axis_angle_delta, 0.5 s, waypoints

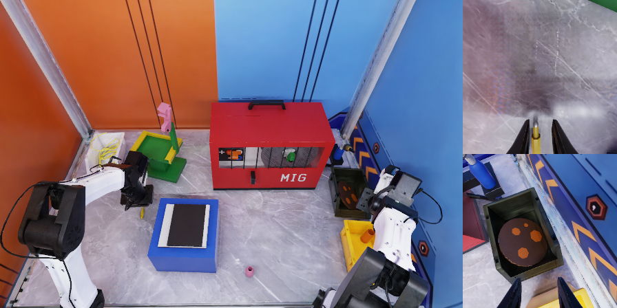R 303 -492 150, 62 -23 -75, -43 -90 -8, 38. L 369 247 22, 18 1 -98, 6 -100 0, 24. Camera -127 -58 873, 65 -1 -76, -1 -100 0

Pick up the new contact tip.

right position: 7.5 1.1 5.0; rotation: -0.26 -0.63 0.74 20.2; gripper: 3.8
left position: -0.5 0.5 -0.6; rotation: 0.16 0.83 0.54 0.8; gripper: 2.4
